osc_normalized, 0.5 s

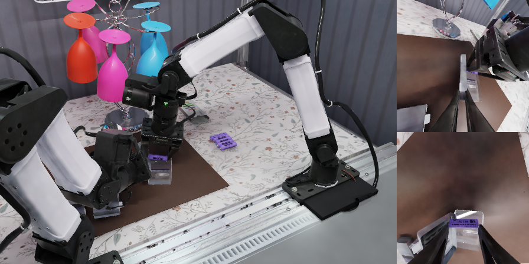R 258 13 41, 23 8 -97, -44 -88 -18, 50. L 214 87 61, 70 -56 -44, -40 -82 41, 9. Camera -498 322 621, 74 -42 -54, -49 -87 0

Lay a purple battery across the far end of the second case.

[0.027, -0.037, 0.008, -0.008, 0.004, 0.010, 0.03, 0.001, 0.002, -0.001, 0.000, 0.000, 0.000, 0.90]
